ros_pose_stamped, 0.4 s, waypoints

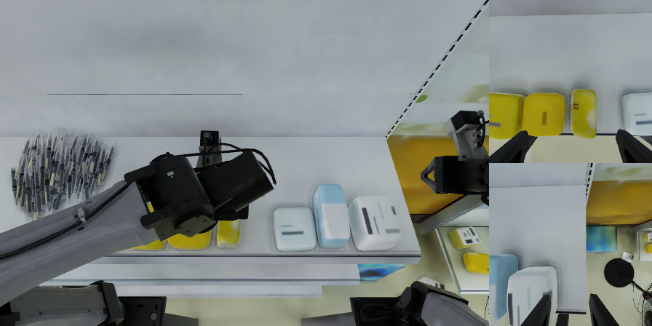R 252 -359 185, 45 4 -89, 0 -100 -5, 40. L 205 92 195, 49 1 -87, 0 -100 -1, 87. Camera -17 31 715, 49 0 -87, 0 -100 0
right_pose: {position: {x: 0.2518, y: -0.3588, z: 0.1850}, orientation: {x: -0.973, y: 0.006, z: -0.230, w: 0.024}}
right_gripper: {position: 0.0396}
left_pose: {position: {x: 0.2046, y: 0.0918, z: 0.1945}, orientation: {x: -0.967, y: 0.003, z: -0.254, w: 0.006}}
left_gripper: {position: 0.0873}

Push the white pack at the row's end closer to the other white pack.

right_pose: {position: {x: 0.2312, y: -0.3428, z: 0.1279}, orientation: {x: -0.977, y: -0.002, z: -0.176, w: 0.121}}
right_gripper: {position: 0.0000}
left_gripper: {position: 0.0882}
